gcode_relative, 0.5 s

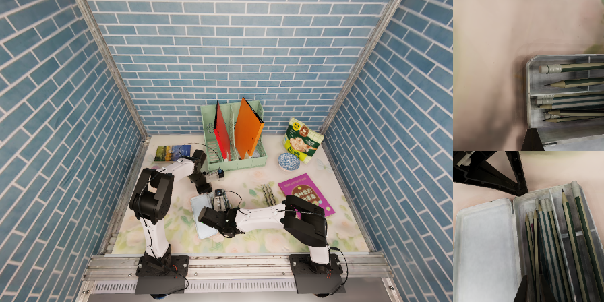R 214 99 44, 62 22 -75, 19 -97 -13, 11. L 318 134 39, -4 -38 -92, -94 -30 16, 0. Camera -123 64 885, 64 -2 -77, -1 -100 1

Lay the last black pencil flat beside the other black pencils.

T1 G91 G1 X-0.4 Y0.0 Z0.1 A0.1 B-0.2 C0.2 S9.5
T2 G91 G1 X-1.8 Y0.1 Z-2.9 A0.1 B0.6 C0.0 S0.0
